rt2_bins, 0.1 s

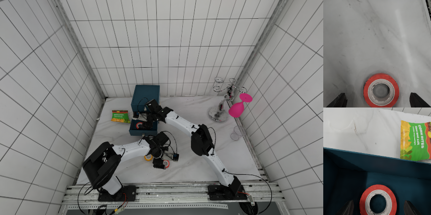R 389 202 118, 6 76 -65, 99 3 13, 65. L 163 34 39, -11 -42 -90, -97 24 1, 79. Camera -107 55 875, 64 0 -76, -1 -100 -1

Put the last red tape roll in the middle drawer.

0 126 124 134 126 130 128 75 128 127 123 127 126 128 34
